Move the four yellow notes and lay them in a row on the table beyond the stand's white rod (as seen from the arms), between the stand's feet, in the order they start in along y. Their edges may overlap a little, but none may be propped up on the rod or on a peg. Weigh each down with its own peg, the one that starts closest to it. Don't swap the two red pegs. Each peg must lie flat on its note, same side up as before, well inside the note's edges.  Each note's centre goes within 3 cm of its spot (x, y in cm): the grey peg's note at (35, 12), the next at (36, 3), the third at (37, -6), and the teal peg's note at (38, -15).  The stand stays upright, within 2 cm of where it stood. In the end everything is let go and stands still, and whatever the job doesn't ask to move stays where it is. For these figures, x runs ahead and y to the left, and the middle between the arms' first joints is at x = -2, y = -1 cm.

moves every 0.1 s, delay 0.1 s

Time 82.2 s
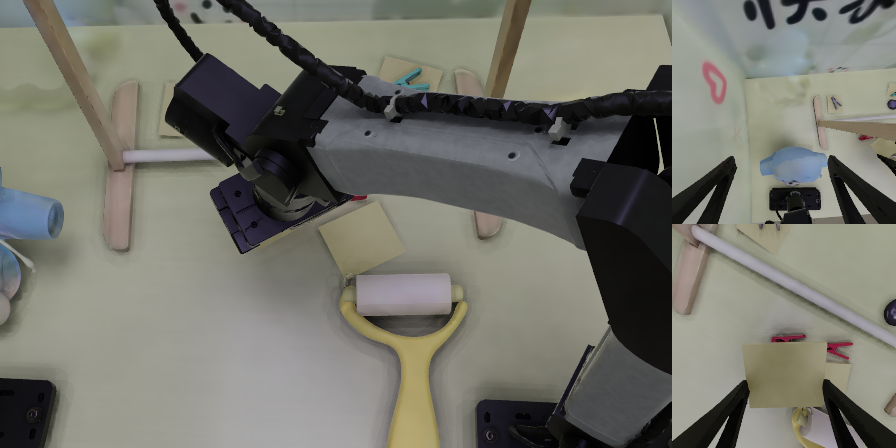C566 R486659327484595527585499552075 L397601348502587549600501495093

R493503530498474499500
R494507529498473498500
R493506530498473499500
R492504531499473500500
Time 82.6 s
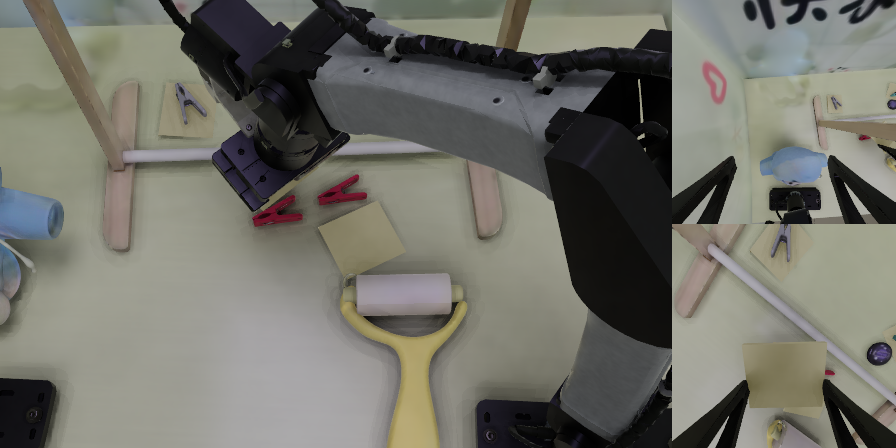C566 R485658338480595523573499568075 L397601348502587549600501495093

R491503531499473500500
R492504531499472500500
R493505531498472500500
R494506530498472500500
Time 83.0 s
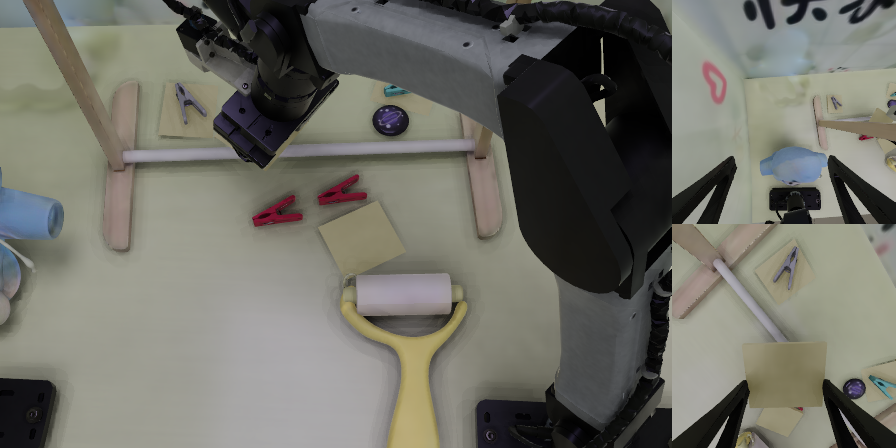C566 R482657349476595519556498583075 L397601348502587549600501495093

R494506530497472500500
R495508527497472500500
R495510525496473500500
R497516521496474499500
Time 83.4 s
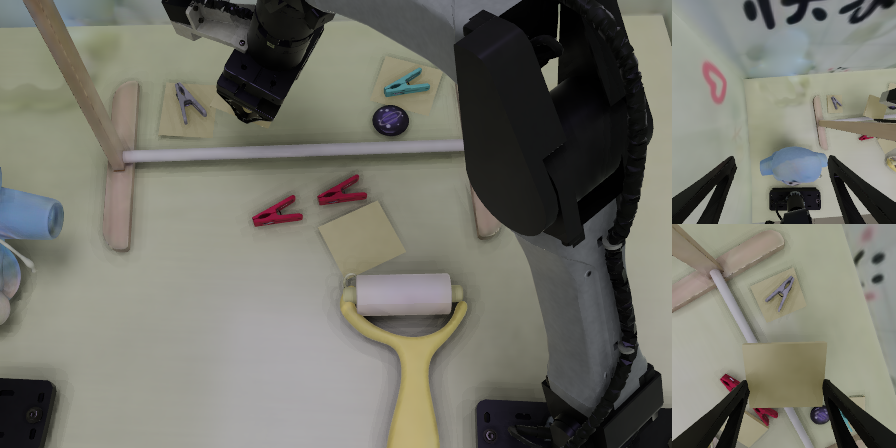C566 R480657362472595514536497593075 L397601348502587549600501495093

R497520520496474499500
R499530515495475499500
R500535510495478500500
R501535505495481500500
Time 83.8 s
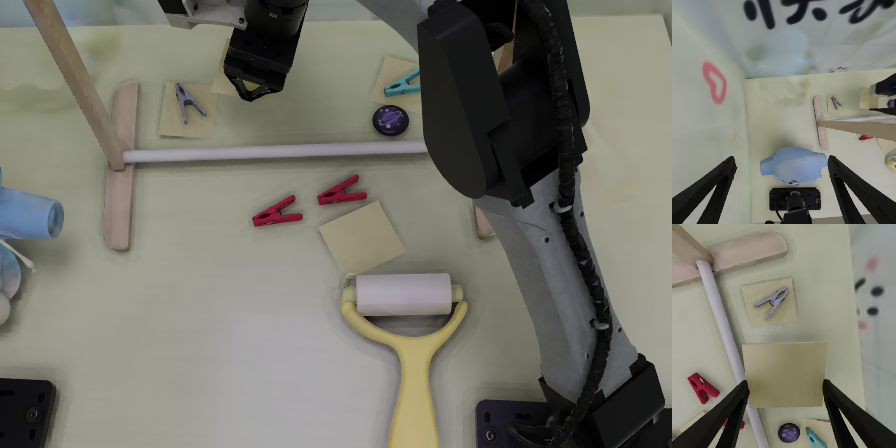C566 R478661371471595508516497599075 L397601348502587549600501495093

R501531501496487501500
R499525500497491502500
R499522499497494503500
R499523498497496502500
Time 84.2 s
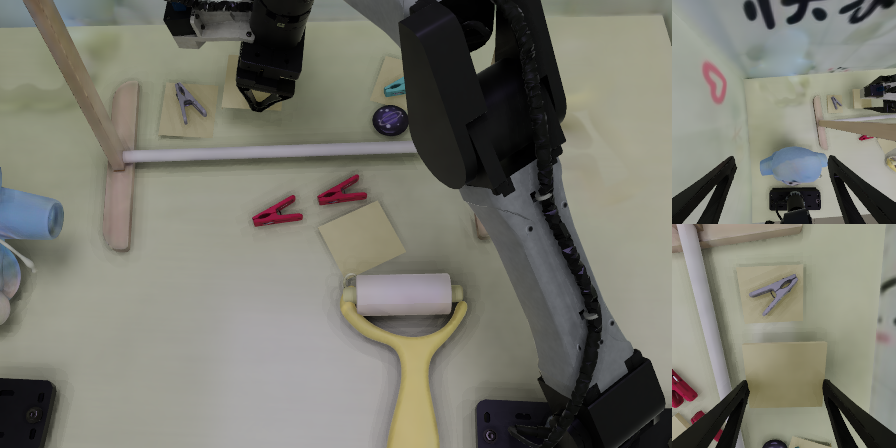C566 R478668372472596503505498600075 L397601348502587549600501495093

R501525497496497502500
R501525498496498502500
R501525498496498502500
R501525498496498502500
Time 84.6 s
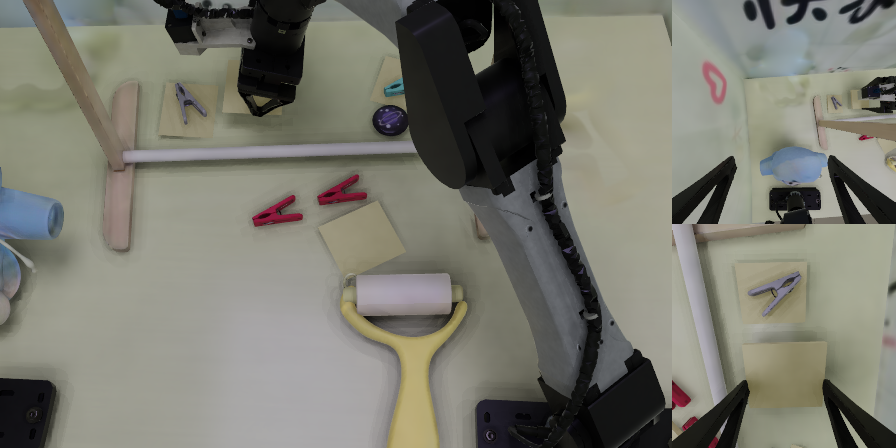C566 R478670372472596503503498600075 L397601348502587549600501495093

R501525498496498502500
R501522498496498501500
R501519498496498502500
R501517497496498502500
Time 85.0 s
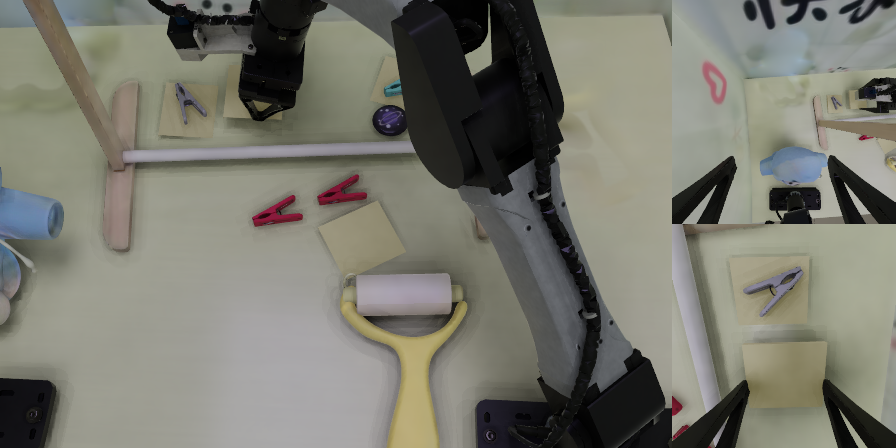C566 R478673372472596503503498600075 L397601348502587549600501495093

R501515498497498502500
R502515497496498501500
R502515497496498501500
R502513497496499501500
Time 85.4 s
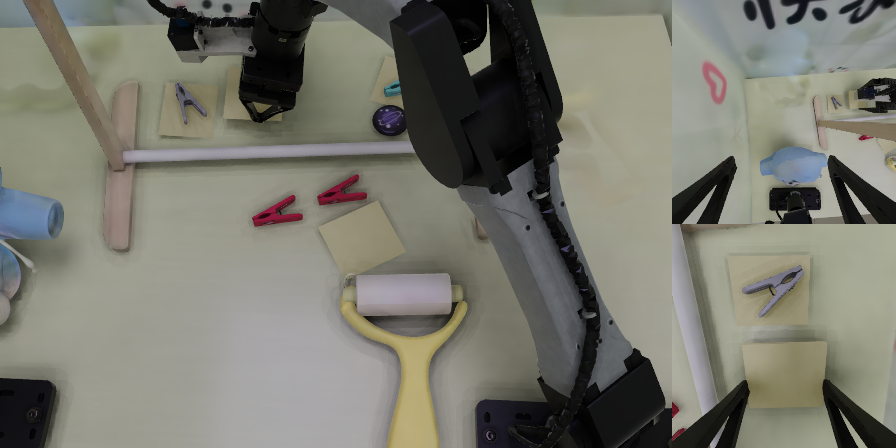C566 R478674372471596502502498600075 L397601348502587549600501495093

R501509497
R500504498
hold
hold
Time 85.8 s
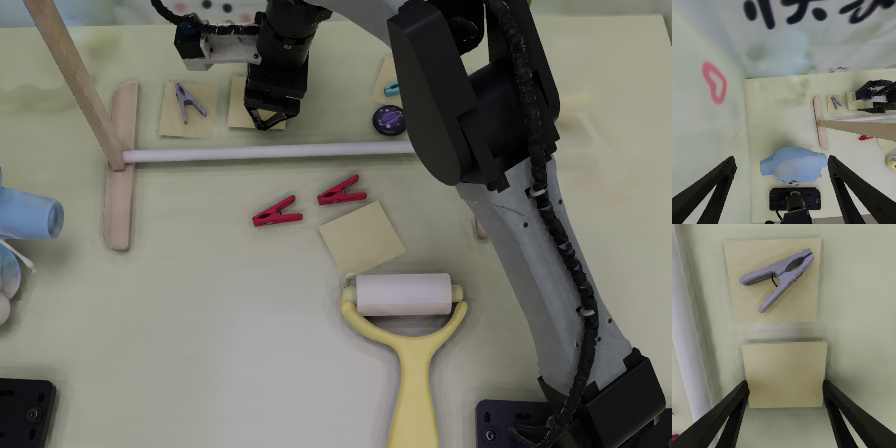C566 R478677371471596499502502600075 L397601348502587549600501495093

hold
hold
R500500500501500500514
R500499500501500500514
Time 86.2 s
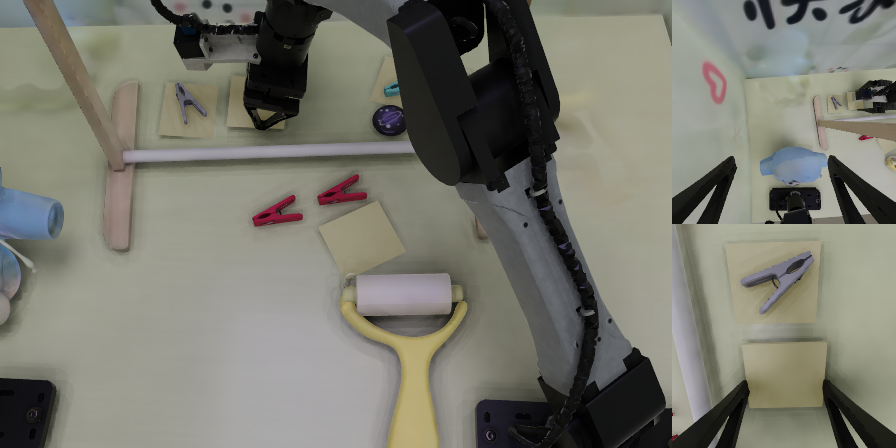C566 R478677371470595499502502600077 L397601348502587549600501495093

R500499500500500500509
R500497501
R500497501
R499497502
R499488502
R499480502
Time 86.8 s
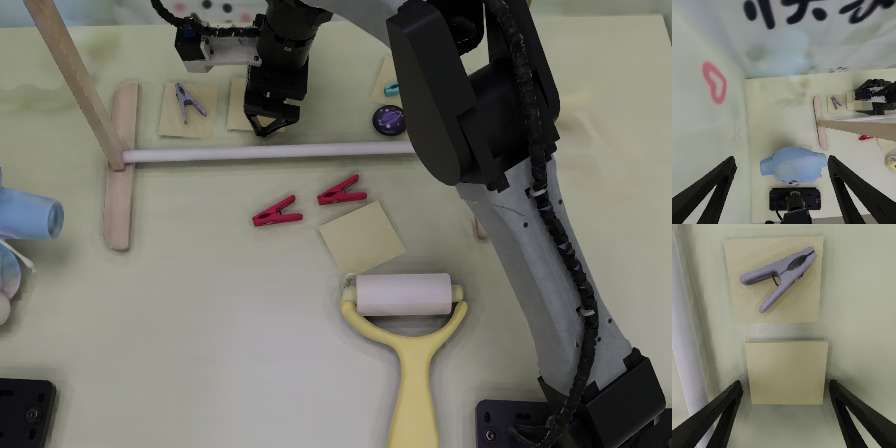C566 R478677371470595499502502600088 L397601348502587549600501495093

R500467499501498500500
R501458495501496500500
R504455479500493499495
R505454465500490499495
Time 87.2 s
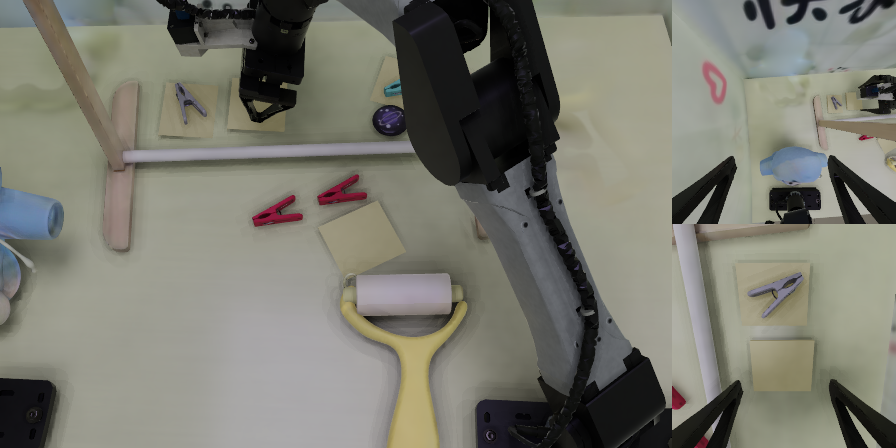C566 R478670372470595499499501600087 L397601348502587549600501495093

R507461456500489500494
R504467453501488501494
R502478453501488501494
R500486456502489502494
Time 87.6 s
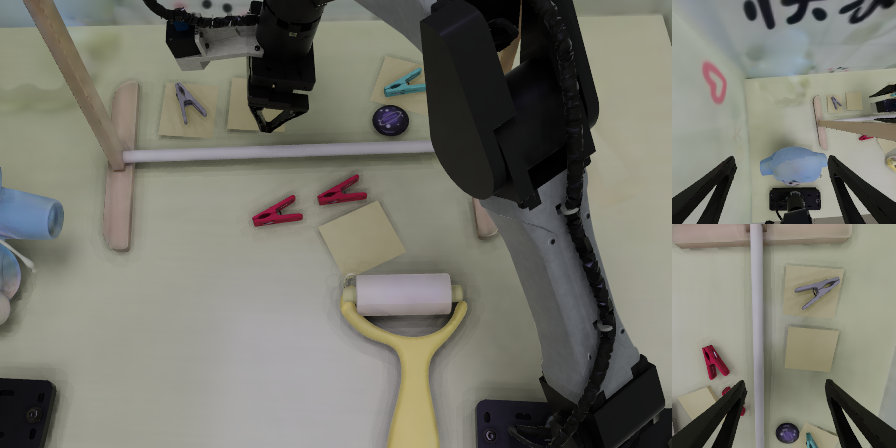C566 R481663360472596495491503600079 L397601348502587549600501495093

R500490457502489502494
R500489457503489503494
R498486471504491504494
R498491472504491504494
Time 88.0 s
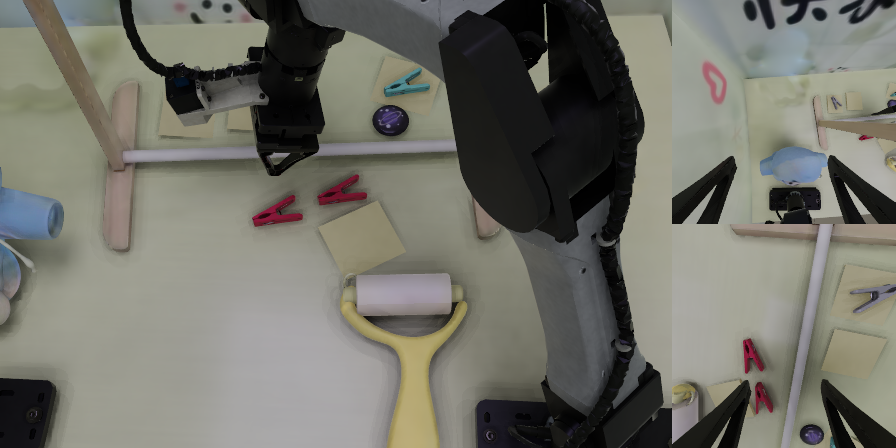C566 R483663346475596490480505598071 L397601348502587549600501495093

R498497474504492504494
R500501473503493503494
R497504479503493503494
R495503489504494504494
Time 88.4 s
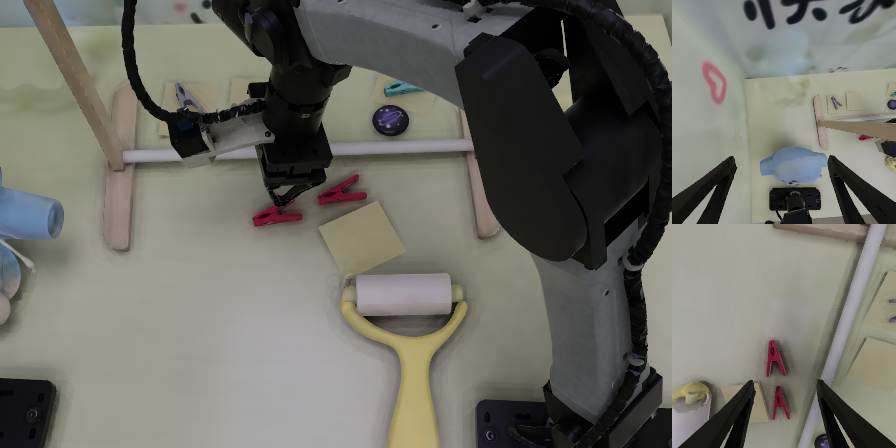C566 R484666337475596488473505596062 L397601348502587549600501495093

R496504493503496504494
R497502494503496504494
R497500494503497504495
R496499493503497503500
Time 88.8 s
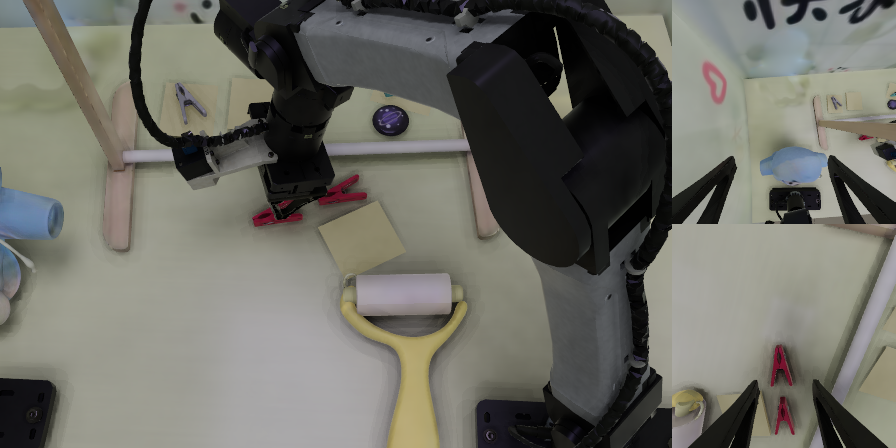C566 R484670335474596488469504595054 L397601348502587549600501495093

R496498493502497503500
R496497494502497503500
R497497494502497503500
R498497494502497502500
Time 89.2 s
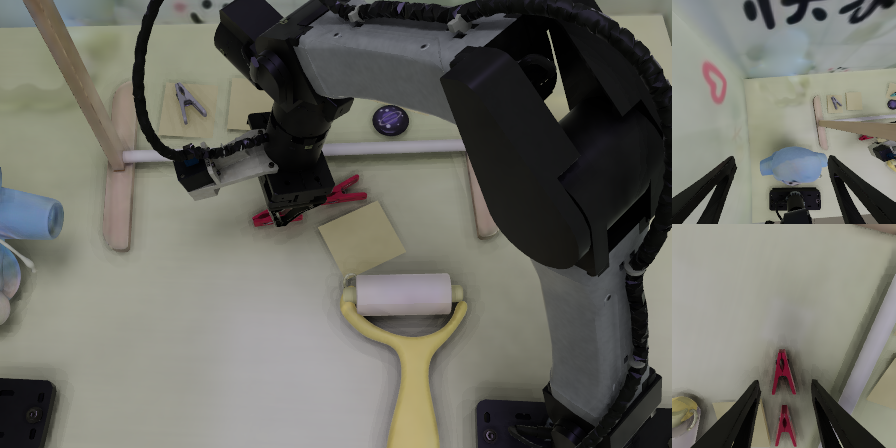C566 R483672334474596488468503595053 L397601348502587549600501495093

R498495494501498502500
R498493495502498502500
R499492496
R499492495
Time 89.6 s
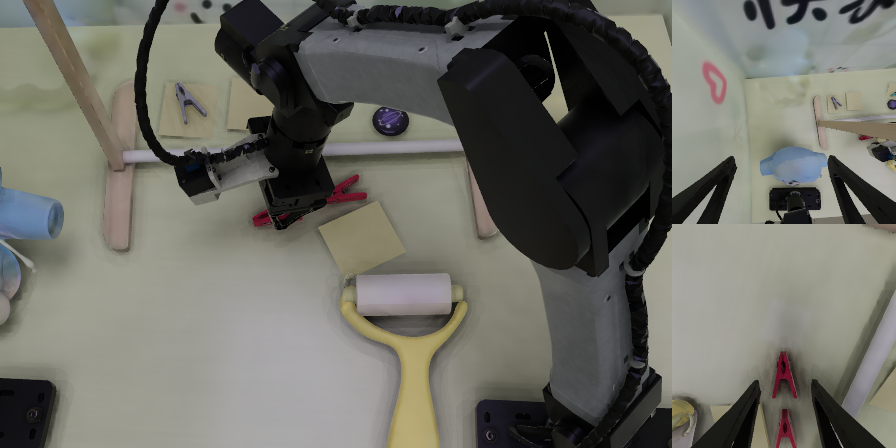C566 R483673333474596488467502594053 L397601348502587549600501495093

R499491496
R499492497
R499494498
R500498499
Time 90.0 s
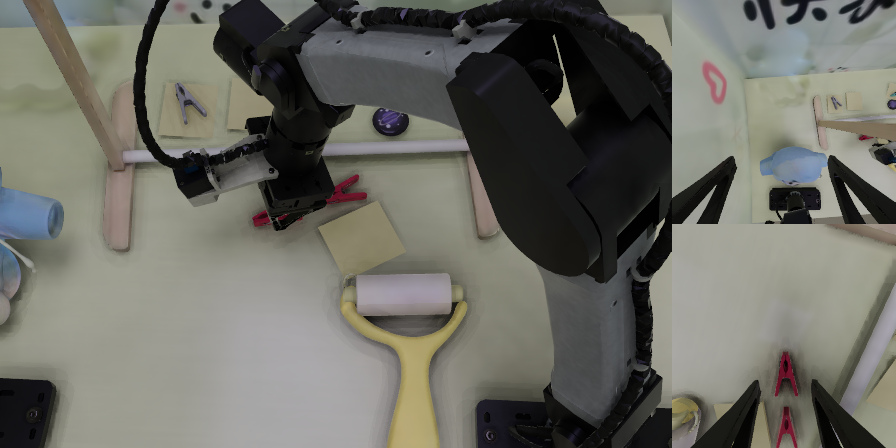C566 R483671333472596490466500594053 L397601348502587549600501495093

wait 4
R500506500
R499510500
R499513500499499500500
R498514500
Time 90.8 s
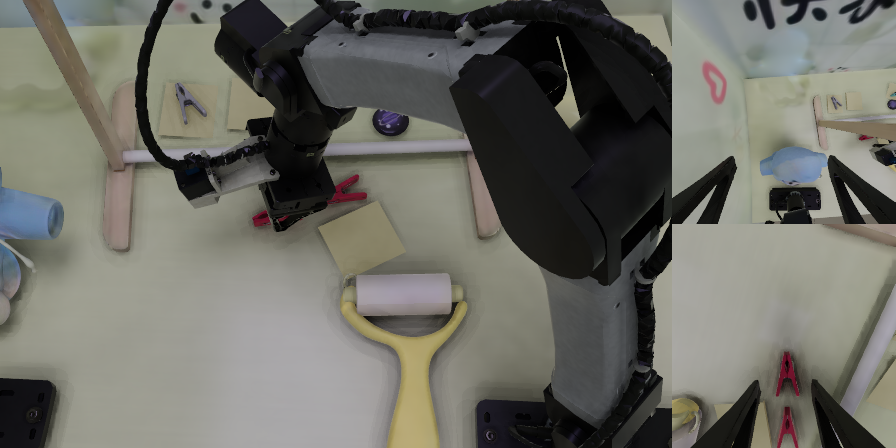C566 R483672332472595490465500594053 L397601348502587549600501495093

R498513501
R500516500
R501518500
R501521499
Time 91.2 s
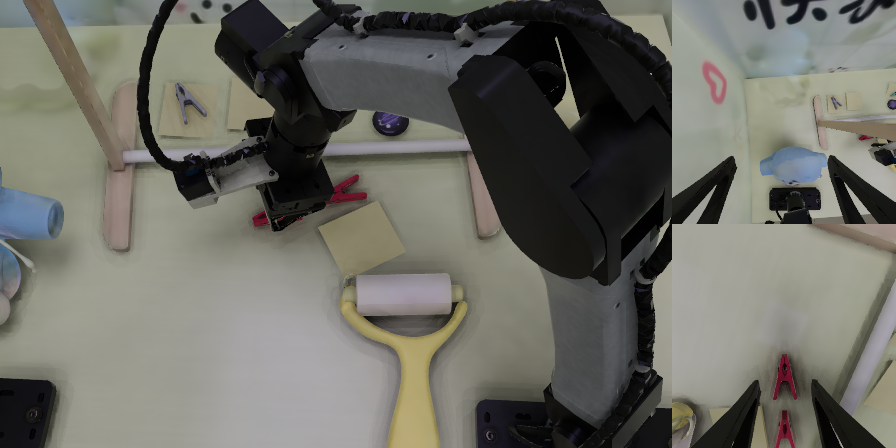C566 R482672332470595491465498594053 L397601348502587549600501495093

R501520499498500498500
R501517499
R501514499
R501513499
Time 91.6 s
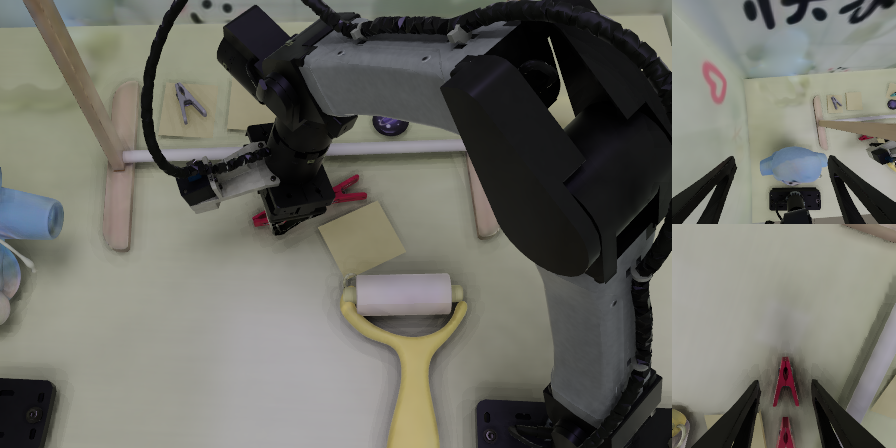C566 R482674332470595491464498593053 L397601348502587549600501495093

R502513499498500498500
R502511499498500498500
R501507499
R501502500
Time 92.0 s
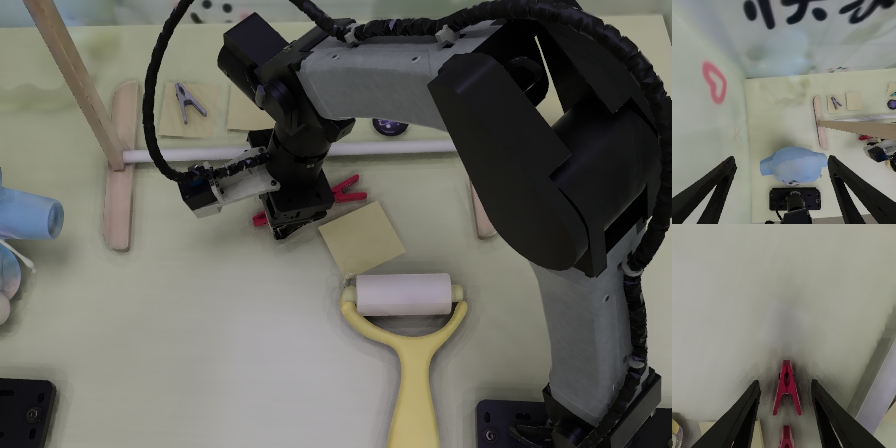C566 R483677332472595489464500593053 L397601348502587549600501495093

hold
hold
hold
R500500500500500500472
R500499500500500500472
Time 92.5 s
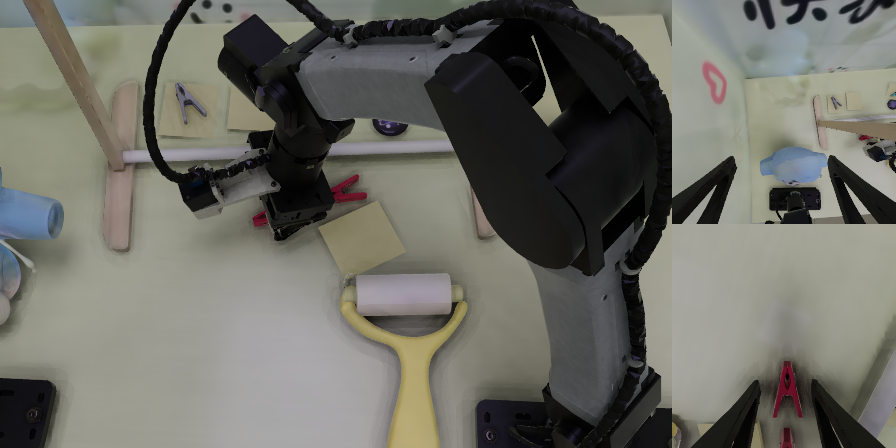C566 R483678332472595489464500593046 L397601348502587549600501495093

R500500500500500500486
hold
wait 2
R500499500500500500492
R500499500500500500492
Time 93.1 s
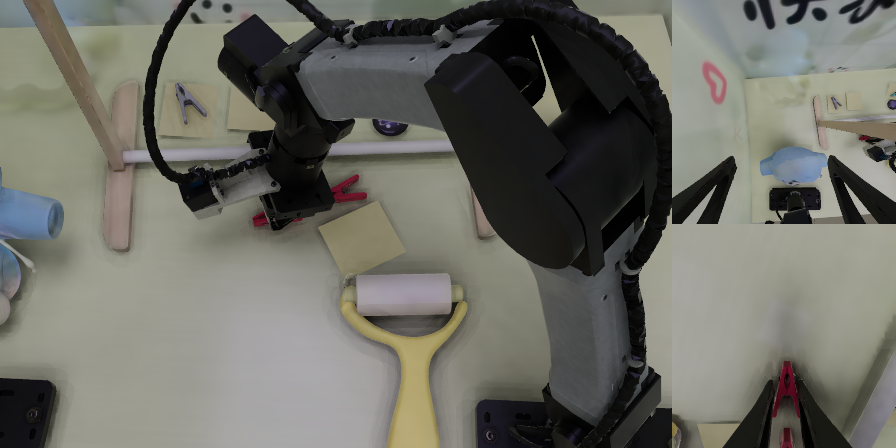C566 R483678332472595489464500593024 L397601348502587549600501495093

R500499500500500500488
R500499500500500500492
R500490500500500500494
R500482500500500500494
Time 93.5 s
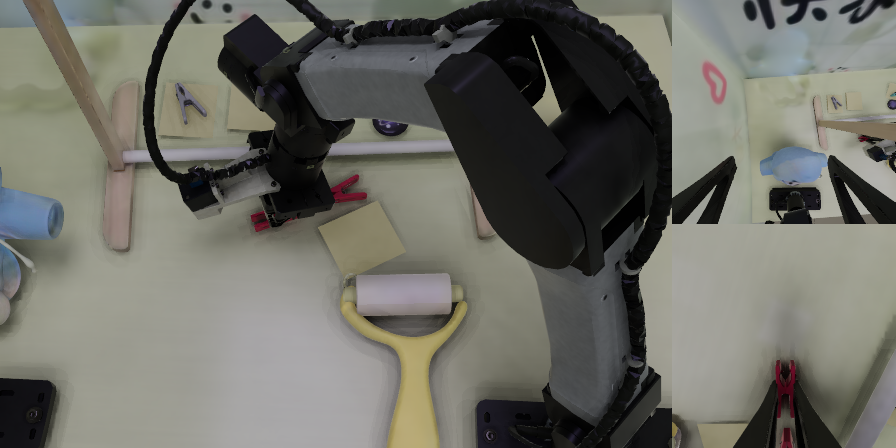C566 R483678332472595489464500593017 L397601348502587549600501495093

R500470502500507500494
R498460506501514500504
R496453514502522501500
R495450520503526501500
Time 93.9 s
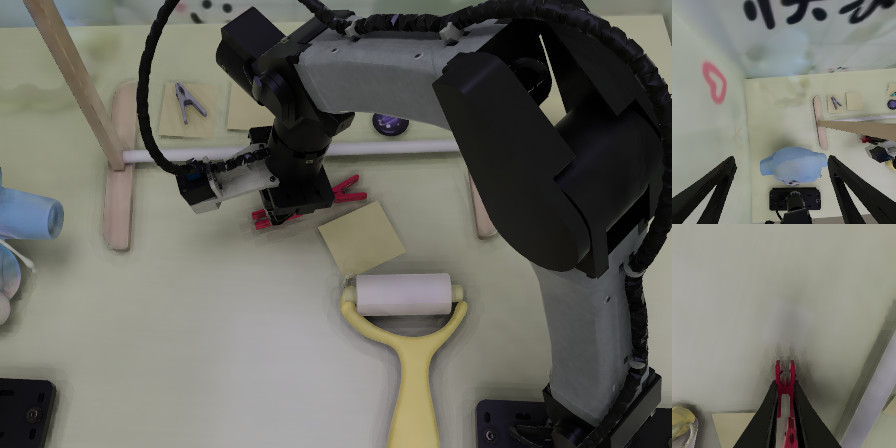C566 R483674332473596488470503595016 L397601348502587549600501495093

R495457526502529501500
R497464530502530500500
R498473535501531499500
R500480539501531499500
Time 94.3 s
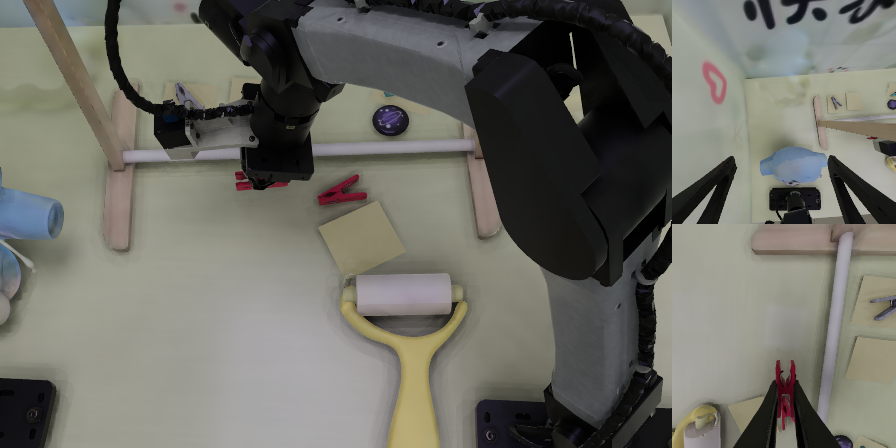C566 R479663338469595496492502600016 L397601348502587549600501495093

R500490543501532499500
R501499542500532498500
R500501541499532497500
R499498542500532498500
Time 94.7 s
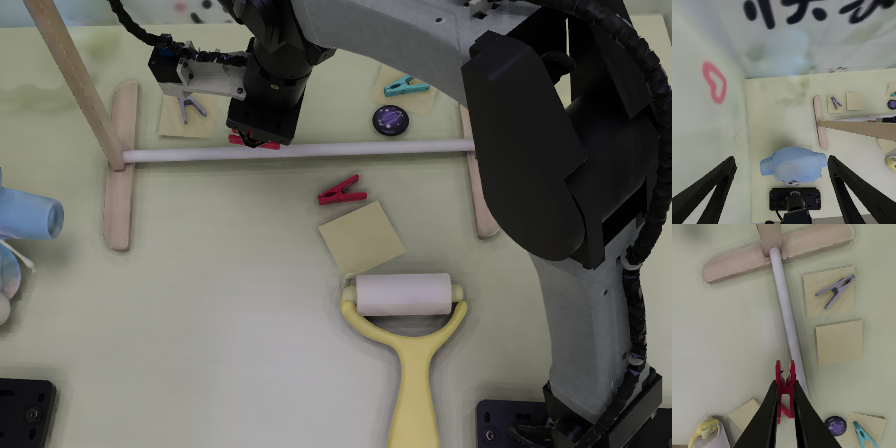C566 R478660349470595504520502598016 L397601348502587549600501495093

R498496544501532499500
R500497544501532499500
R501503543501532498500
R502507542501532498500
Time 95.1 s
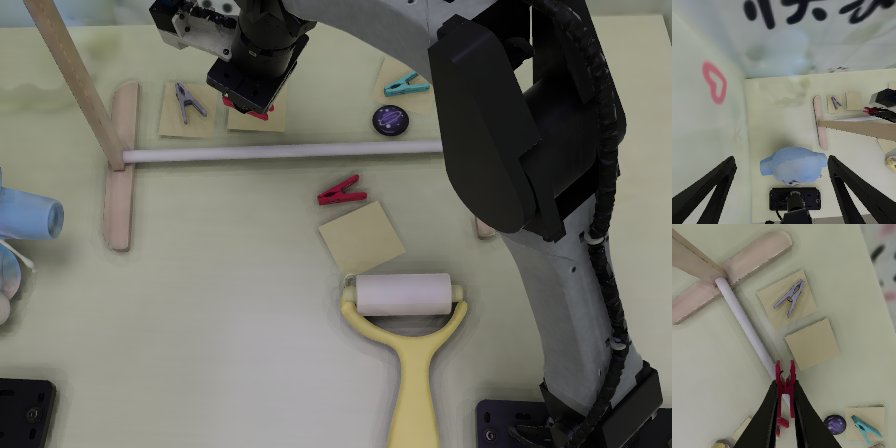C566 R475660360473595512545502589016 L397601348502587549600501495093

R503516536501529498500
R503520531501526498500
R504518526502522499500
R502515522504516500500
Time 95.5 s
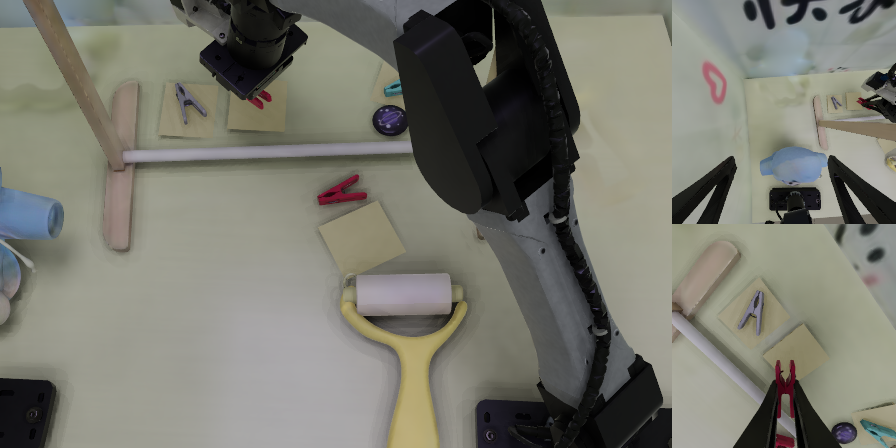C566 R475666368479597515565502576016 L397601348502587549600501495093

R502510519505511501500
R501509517505507501500
R503512513504505500500
R503512511503505500500
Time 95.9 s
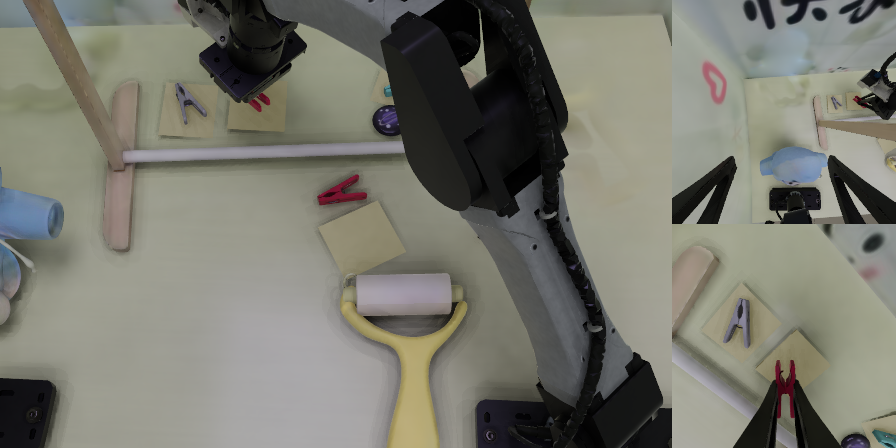C566 R474670370479596518570502571016 L397601348502587549600501495093

R504512511503505500500
R504512511503504500500
R504512511503504499500
R504512511503504499500
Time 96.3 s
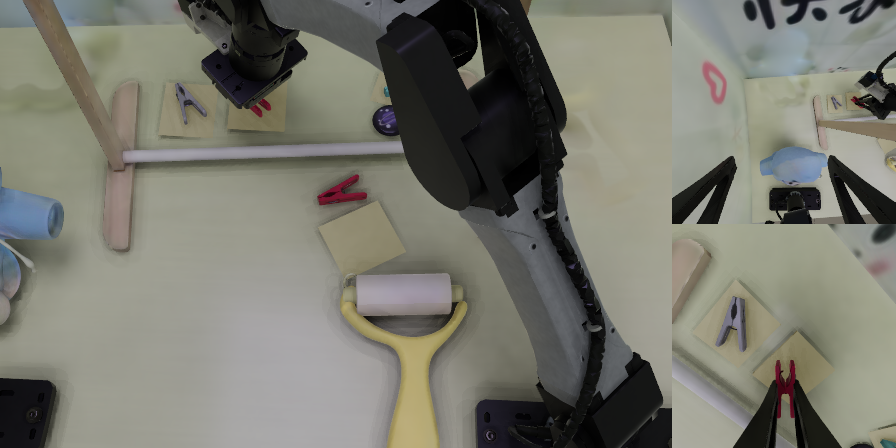C566 R474673370479596518571502571016 L397601348502587549600501495093

R504509511503504499500
R504507510503504499500
R504504510503504499500
R504504510503504499500
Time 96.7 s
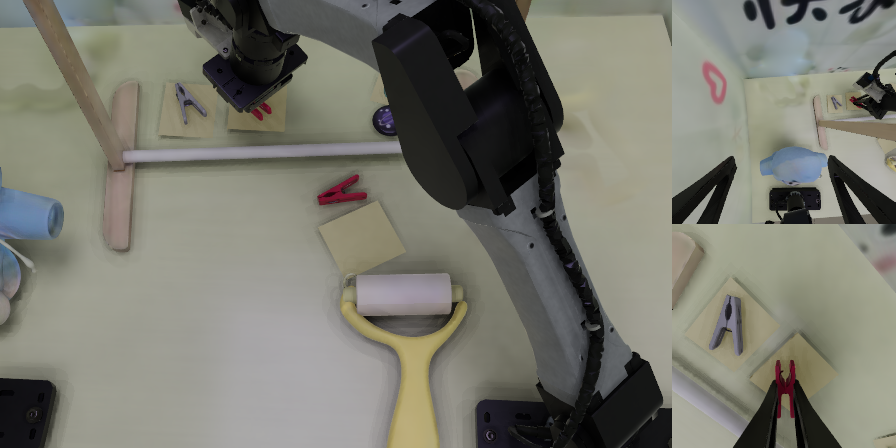C566 R474674370479596518571502571016 L397601348502587549600501495093

R504504509503504499500
R504504509503504499500
R504504508502503499500
R503503506
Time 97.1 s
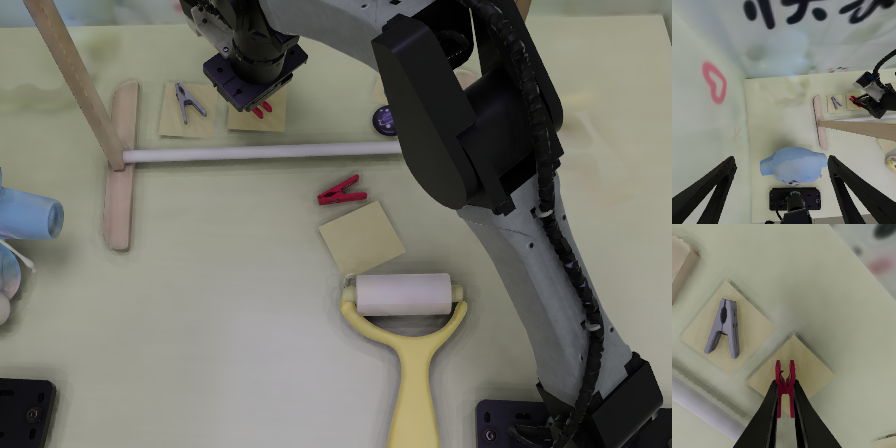C566 R474675371480596520572501570016 L397601348502587549600501495093

R502501504
R500498502
R499497501
R499497501
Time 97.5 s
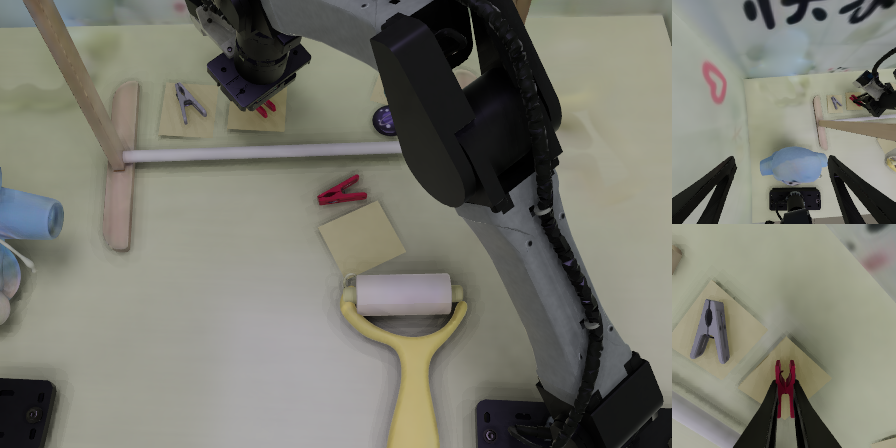C566 R475676372481596521573500568016 L397601348502587549600501495093

R499498500
R499498500
R499498501
R499498500
R499498500
R499498500
R499498500
R499498501
R499498500
R499498501
R500498501
R500498501
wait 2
R500499500500500500530
R500499500500500500530
R500499500500500500518
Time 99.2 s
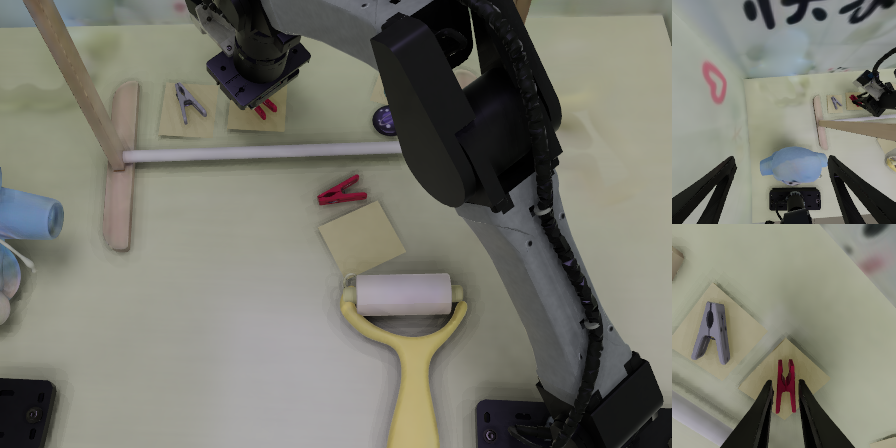C566 R475676372481596521573500568036 L397601348502587549600501495093

hold
hold
hold
R501492499
R501483499
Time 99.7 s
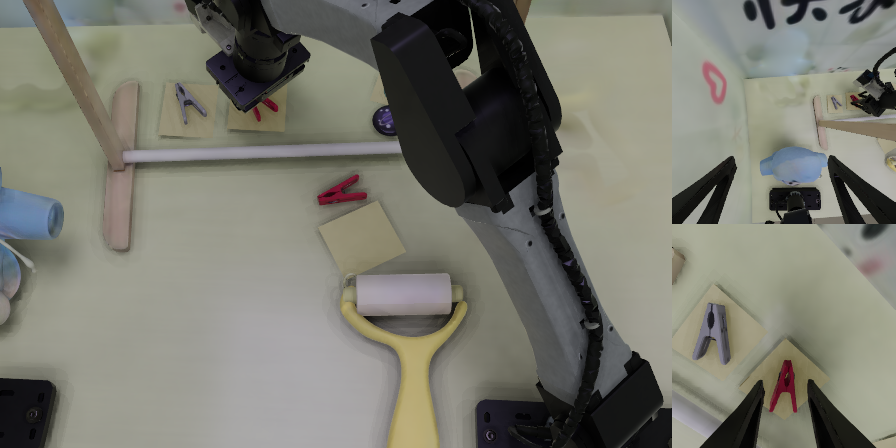C566 R475675373481596521573500568045 L397601348502587549600501495093

R502470497499501499500
R503461495498502499500
R511461483496504497511
R520467470494506495511
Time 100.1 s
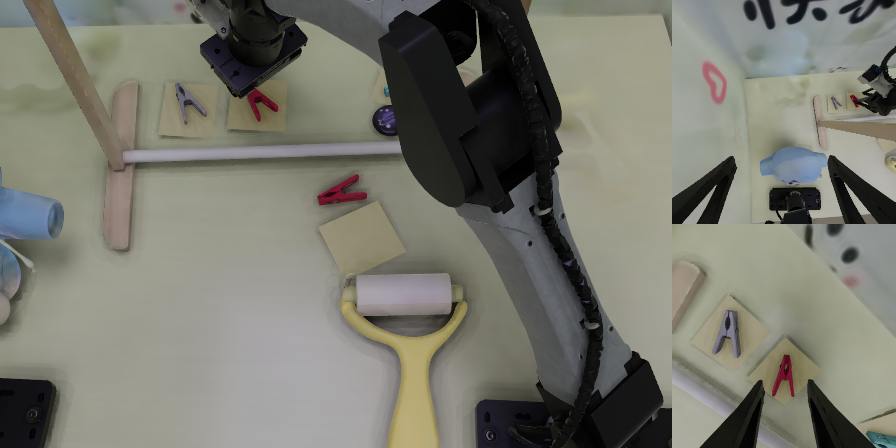C566 R475668373481596521573500568047 L397601348502587549600501495093

R525472463493507494506
R527478458493508494512
R528486457494508495512
R523493461494506495506
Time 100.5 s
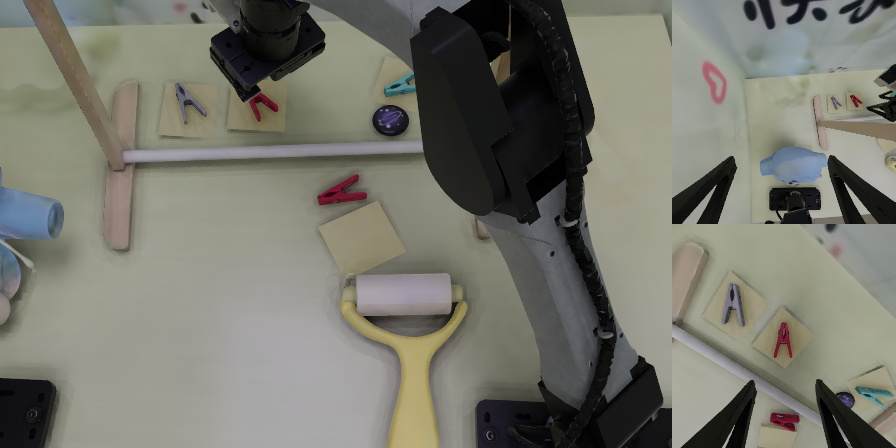C566 R482661365487598516578500563064 L397601348502587549600501495093

R521495461495506496512
R520495462495506496511
R522495461495506496506
R522493461496507497512
